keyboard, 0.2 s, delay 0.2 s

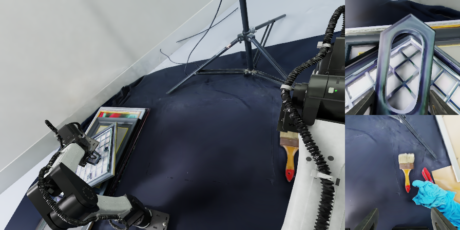R 136 457 245, 6 90 43, 91 13 -40, 72. L -681 597 381, -66 69 29, 42 2 91, 73. Camera 746, -32 74 59, 92 39 0

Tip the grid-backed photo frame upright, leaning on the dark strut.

R> a3 f2 w1 e1 j1 x1 L> d2 f3 s2 k1 l1 x40
